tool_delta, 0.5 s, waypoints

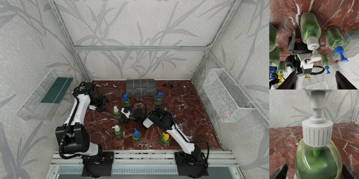R -141 840 423, -97 3 25, 25 0 97, 82. L -196 693 414, 49 84 23, -11 -20 97, 59. Camera 886, -1 77 64, 100 1 0

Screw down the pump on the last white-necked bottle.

R501500501500499500499 L482517489495542539501
